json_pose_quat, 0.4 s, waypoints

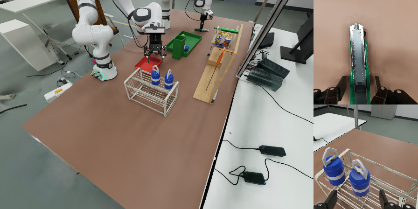R 452 -486 256, 39 -70 -60, -87 -50 2, 80. L 437 641 14, 0 0 -100, 31 -95 0, 53. Camera 814 -1087 757, -30 51 -80, 87 50 -1
{"right": {"position": [0.452, -0.486, 0.256], "rotation": [0.232, 0.775, -0.444, 0.386], "gripper": 0.080}, "left": {"position": [0.437, 0.641, 0.014], "rotation": [0.001, -0.988, -0.156, 0.002], "gripper": 0.053}}

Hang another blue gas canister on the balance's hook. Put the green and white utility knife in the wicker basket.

{"right": {"position": [0.487, -0.544, 0.205], "rotation": [0.238, 0.774, -0.441, 0.387]}, "left": {"gripper": 0.052}}
